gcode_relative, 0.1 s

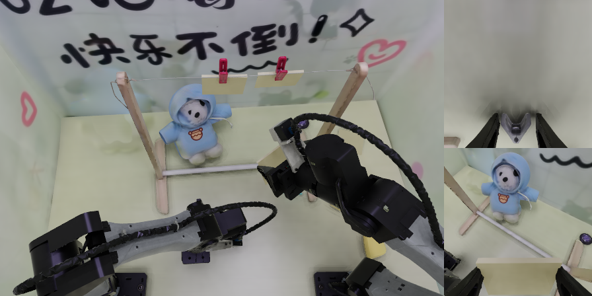R 243 -93 253, 59 49 -64, 61 -79 -4, 77. L 99 98 14, -1 17 -99, -100 -6 0, 41. Camera -11 21 872, 41 0 -91, 0 -100 0

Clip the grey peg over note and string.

T1 G91 G1 X0.0 Y0.0 Z0.0 A0.0 B0.0 C0.0 S71.5
T2 G91 G1 X0.0 Y0.0 Z0.6 A0.0 B-0.3 C0.0 S32.5
